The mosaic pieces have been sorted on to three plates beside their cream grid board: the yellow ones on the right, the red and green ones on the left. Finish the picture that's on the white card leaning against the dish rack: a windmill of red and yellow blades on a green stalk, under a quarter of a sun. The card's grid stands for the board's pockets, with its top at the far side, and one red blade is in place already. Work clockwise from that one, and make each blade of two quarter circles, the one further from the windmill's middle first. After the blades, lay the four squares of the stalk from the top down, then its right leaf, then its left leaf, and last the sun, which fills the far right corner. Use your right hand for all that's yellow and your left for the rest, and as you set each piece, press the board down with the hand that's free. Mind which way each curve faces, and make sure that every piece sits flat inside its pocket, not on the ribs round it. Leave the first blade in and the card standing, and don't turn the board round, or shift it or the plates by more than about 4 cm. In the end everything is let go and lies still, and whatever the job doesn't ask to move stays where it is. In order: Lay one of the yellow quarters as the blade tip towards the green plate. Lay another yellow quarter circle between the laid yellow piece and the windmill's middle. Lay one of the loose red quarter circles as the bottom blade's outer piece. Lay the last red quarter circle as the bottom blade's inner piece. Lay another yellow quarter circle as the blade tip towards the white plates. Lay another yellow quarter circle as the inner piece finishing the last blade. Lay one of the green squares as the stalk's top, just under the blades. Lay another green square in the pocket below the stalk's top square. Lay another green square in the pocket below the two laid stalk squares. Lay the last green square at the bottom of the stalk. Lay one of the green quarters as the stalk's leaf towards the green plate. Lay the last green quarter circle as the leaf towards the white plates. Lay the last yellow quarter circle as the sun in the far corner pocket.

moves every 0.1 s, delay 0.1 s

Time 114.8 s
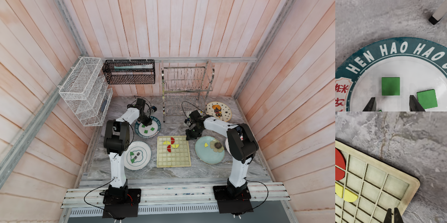C552 R536718359462593498587536534003 L467718392528592526570499429036

R501513502 L498512500
R501516499 L500510499
R501519497 L500508499
R501521497497499498500 L500508499
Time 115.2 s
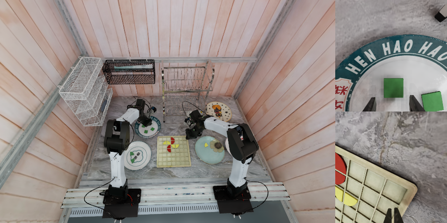C552 R536719360462592500587536534003 L467719392528592527570499429036

R501521497497499498500 L500508498
R501518497497499499500 L500510498
R501515496 L500512497
R501513497 L500513498
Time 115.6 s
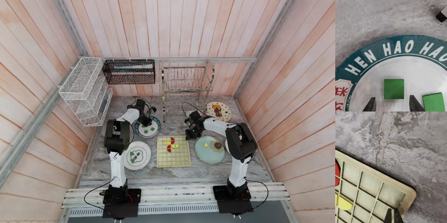C552 R535721360462592500587536534003 L467720392528592527570499429036

R501513497497499499500 L500513498
R501513496497499498500 L500510499
R502513496497499498500 L500508498
R501512496497499498500 L500506498
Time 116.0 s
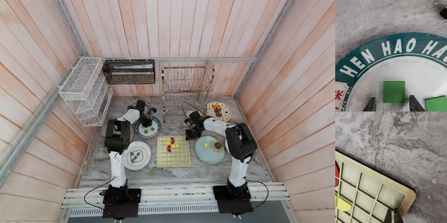C552 R535721360461592500587536534003 L467722392528592526570499429036

R501511496497499498500 L500506498
R501511496498499498500 L500506498
R501511496498499498500 L500506498
R501511496498499498500 L500505498
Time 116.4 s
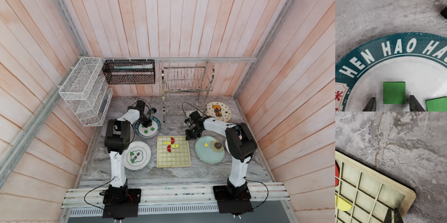C552 R535721360461592500587537534003 L467722392528592527570500429036

R501512496498499498500 L500504497
R501511496498499498500 L500504496
R502511496498500498500 L499504495
R502511497498500498500 L499504495
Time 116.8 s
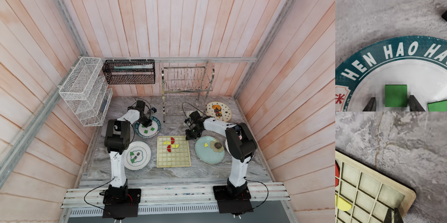C552 R535721360461592500587537534003 L467722393528592528570500429036

R502511497498500498500 L499504494
R502511497498500498500 L499505494
R502511497498500498500 L499505494
R502511496498500498500 L499505494498500501477
R502511496498500498500 L499505494498500501477
R502511496498500498500 L499505493497500501487
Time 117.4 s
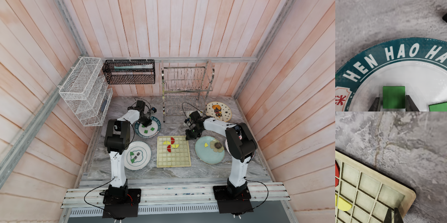C552 R535721360461592500587537534002 L467722394529591530570501429023

R502511497498500498500 L499505492497500501491
R502511497498500498500 L499505492497500501491
R502511496498500498500 L499506492497500501491
R502511496498500498500 L499497491496500502490
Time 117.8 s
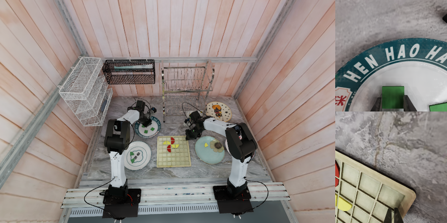C552 R535721360461592500587537534002 L467722394529591530570501429023

R502511496498500498500 L499488491496500502490
R504513496497500498500 L502475485496499502490
R506515495496500497500 L504462480496498501490
R508516494496499497500 L513453469495493501490
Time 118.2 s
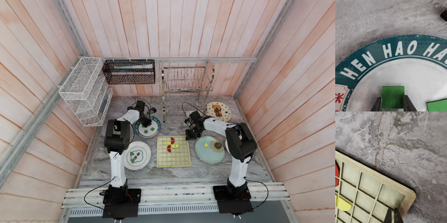C552 R535721360461592500586537534002 L467722390528593525571497429023

R509518494496499496500 L521446462495488500490
R509518493496499496500 L534450449494483500490
R508517493496500495500 L541459440492480500490
R508518493496500495500 L543471435490476501490
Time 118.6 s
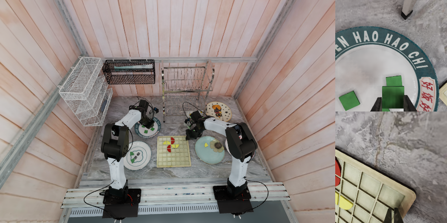C552 R535721360459591498585539534002 L477710377526594521577493437023

R508517493496500495500 L543477436490473501490
R508517493496500495500 L543483439491471501490
R508517493497500494500 L543485441492469501490
R508517493497500494500 L542490446492468502490
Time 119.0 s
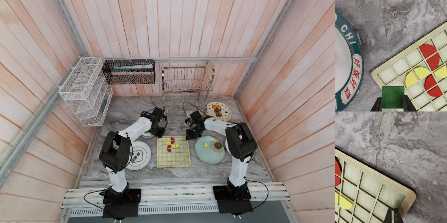C552 R535721360458591498585540534002 L494708355521597514588487455023

R508517493497500494500 L540493450493467502490
R509517494497500494500 L535499460493466502490
R509517494497500494500 L530506467494466503490
R508518493497500494500 L521516481494469503490
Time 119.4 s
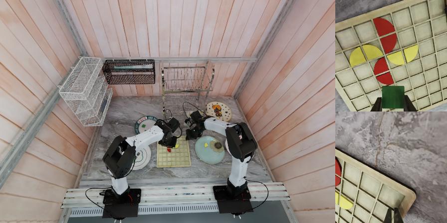C552 R535721360458591498585540534002 L509709339518598509597485479023

R508517493497500494500 L514524492495473504490
R508517493497500494500 L507521502499480502490
R509518494497500494500 L505516507502487501490
R509517494497500494500 L503506507504493500490
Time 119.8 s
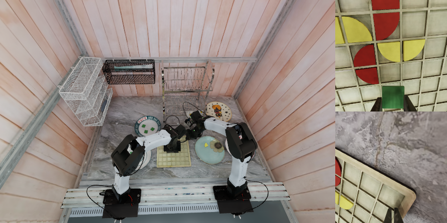C552 R535721360458591498585540534002 L512718336512599505599488500023

R508517493497500494500 L502501506504496500490
R508517493497500494500 L501497505504498501490
R508517493497500494500 L500496504504498501490
R509518493497500494500 L500495504503499502490
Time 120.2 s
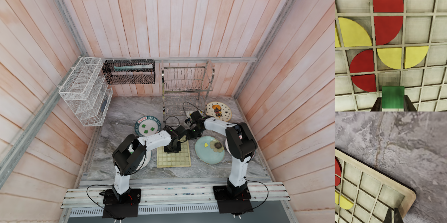C552 R535721360458591498585540534002 L513719337513599506599486503023

R509517494497500494500 L499496503503499502490
R509517494497500494500 L500495502503499502490
R508517493497500494500 L501495502
R508517493497500494500 L502495502
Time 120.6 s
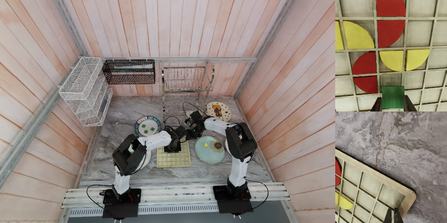C552 R535721360458591498585540534002 L512719337511599509599488503023

R508517493497500494500 L502495502
R508517493497500494500 L501496502
R509517494497500494500 L501497501
R509517494497500494500 L500498500
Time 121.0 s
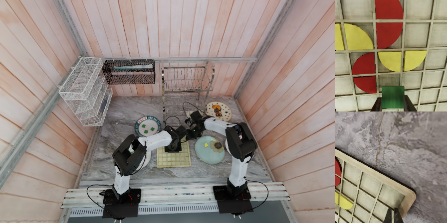C552 R535721360458591498585540534002 L513719338511599510599489504023

R509517494497500494500 L501498500
R508517493497500494500
R508517493497500494500
R508518493497500494500
R509517494497500494500
R510519493496500494500 L500503500
R512521492495500494500 L500506501500501499490
R514522492495500493500 L500508501
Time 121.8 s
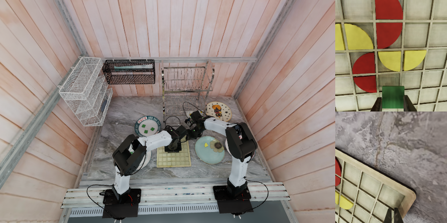C552 R535721360458591498585540534002 L513719338511599510599488504023

R515523491495500493500 L500510500
R515523491495500492500 L499511499
R515523491495500492500 L498511498
R515523491495500491500 L497511497
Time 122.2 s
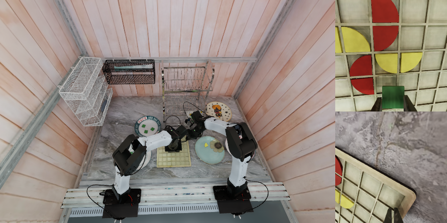C552 R536721360456590497584542534002 L514718339513599511599487503023

R515523491495500491500 L497511496
R515523491496500491500 L496511496
R515523491496501491500 L497510497
R515523491495501491500 L499507498
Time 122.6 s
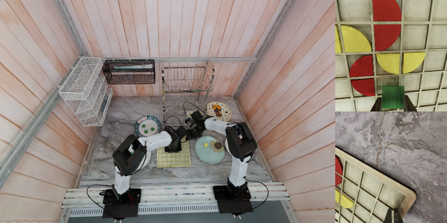C552 R536721360456590497584542534002 L513720338512599510599488503023

R515523491495501491500 L500504499
R515523491495501491500
R515523491495501491500
R515523491495501491500
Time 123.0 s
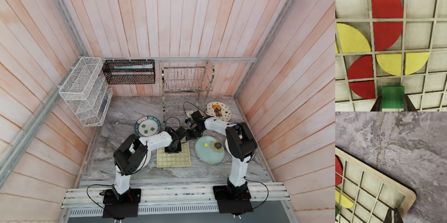C552 R536721360456590497584542534002 L513721338512599509599488502023

R515523491495501491500
R515523491495501491500 L497500503
R515523491496501491500 L495500506
R515523491496501491500 L493499509
R515523491495501491500 L492499511
R515523491496501490500 L494499509
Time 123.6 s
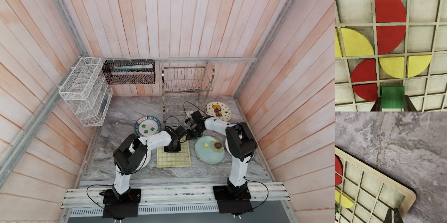C552 R536721360456590497584542534002 L512721339512599509599488503023

R515523491496501490500 L497499506
R515523491496501490500 L497499506
R515523491496501490500 L497499506
R515523491496501490500 L497499505
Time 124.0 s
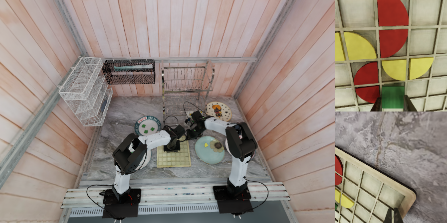C552 R536721360456590497584542534002 L512721339513599508599487502023

R515523491496501490500 L497499506
R515523491496501490500 L497499505
R515523491496501490500 L498499505
R515523491496501490500 L498499504
R515523491496501490500 L498499504
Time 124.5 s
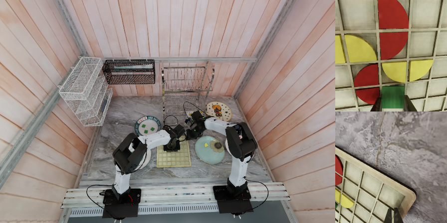C552 R536721360456590497584542534002 L512721340513599508599487502023

R515523491496501490500 L498499503
R515523491496501490500 L498499503
R515523491496501490500 L498499503
R515523491496501490500 L498499503
R515523491496501490500 L498499503
R515523491496501490500 L498499503
R515523491496501490500 L498499503
R515523491496501490500 L498499503
R515523491495501490500 L499500502
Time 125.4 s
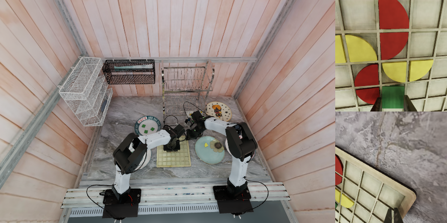C552 R535721360456590497584543534002 L511721340513599509599487502023

R515523491495501490500
R515523491495501490500
R515523491496501490500
R515523491496501490500 L499500500501500500514
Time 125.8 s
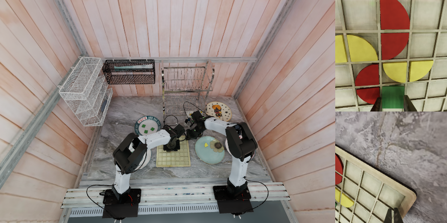C552 R535721360456590497584543534002 L511721341512599509599487502023

R515523491496501490500 L499500500501500500511
R515523491495501490500 L500500499500500500508
R515523491495501490500 L506500493497502497500
R515523491495501490500 L509500489496503496500
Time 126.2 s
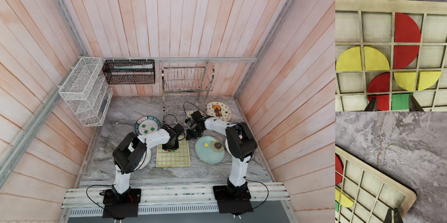C552 R535721360456590497584543534002 L508721343508599513599491504035

R515523491496501490500 L509500489496503496500
R515523491496501490500 L508500491497502497500
R515523491495501490500 L506500493498502498500
R515523491495501490500 L504500495
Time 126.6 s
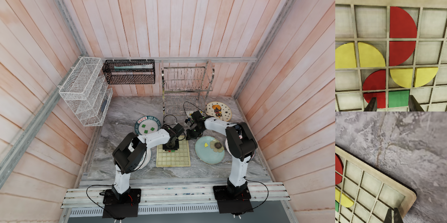C552 R535721360456590497584543534002 L510721342511599510599488503035

R515523491495501490500 L501500497
R515523491496501490500
R515523491496501490500
R515523491495501490500
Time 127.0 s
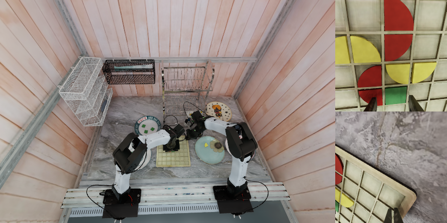C552 R535721360456590497584543534002 L510721341512599509599488503035

R515523491495501490500
R515523491495501490500
R515523491496501490500
R515523491496501490500
R515523491496501490500
R515523491495501490500
R515523491495501490500
R515523491495501490500
R515523491495501490500
R515523491496501490500
R515523491496501490500 L500489501
R515523491496501490500 L500479501
R515523491495501490500 L497465505501502499500
R515523491495501490500 L494453510502504499500
R515523491495501490500 L480455524504510500500
